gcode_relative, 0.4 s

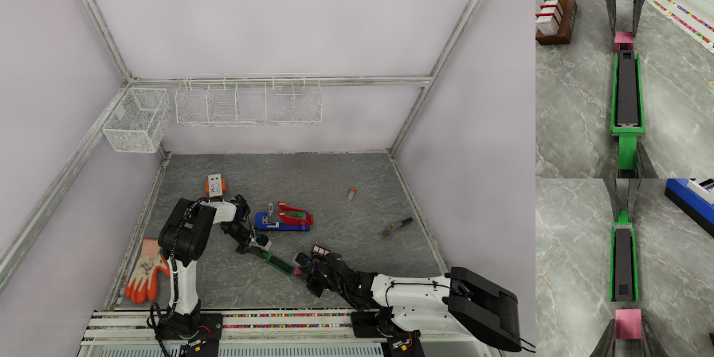R 151 -53 31, 40 64 -65, 85 -52 2, 23. L 223 75 20, -41 -68 -60, -86 51 0, 14. Camera -118 54 881, 63 0 -78, -1 -100 -1

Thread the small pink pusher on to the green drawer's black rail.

T1 G91 G1 X-0.3 Y3.6 Z-0.7 A-0.1 B0.1 C0.1 S0.0
T2 G91 G1 X0.0 Y0.0 Z0.0 A0.0 B0.0 C0.0 S0.0
